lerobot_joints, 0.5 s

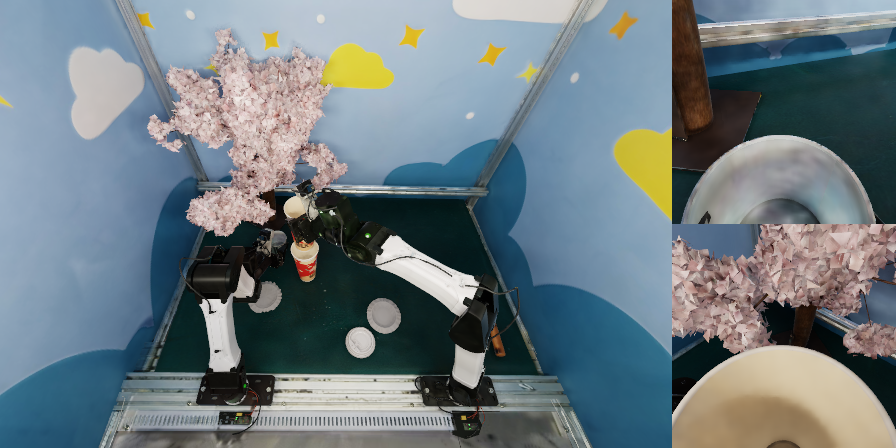R joints 58 109 107 -21 11 5, 369 136 333, 68 61 -40, 67 -75 -1, 84. L joints 2 123 38 73 21 5, 469 253 54, 91 -35 -21, -36 -93 0, 68. Camera -120 60 895, 63 -2 -78, 0 -100 3
{"right_j1.pos": 57.7, "right_j2.pos": 109.0, "right_j3.pos": 106.9, "right_j4.pos": -20.9, "right_j5.pos": 10.5, "right_j6.pos": 4.6, "right_grip.pos": 91, "left_j1.pos": 1.5, "left_j2.pos": 123.5, "left_j3.pos": 37.8, "left_j4.pos": 73.4, "left_j5.pos": 20.6, "left_j6.pos": 5.4, "left_grip.pos": 74}

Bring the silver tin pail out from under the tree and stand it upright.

{"right_j1.pos": 57.8, "right_j2.pos": 108.3, "right_j3.pos": 86.3, "right_j4.pos": -0.8, "right_j5.pos": 10.7, "right_j6.pos": 4.4, "right_grip.pos": 90, "left_j1.pos": 1.5, "left_j2.pos": 123.5, "left_j3.pos": 37.8, "left_j4.pos": 73.4, "left_j5.pos": 20.6, "left_j6.pos": 5.4, "left_grip.pos": 67}
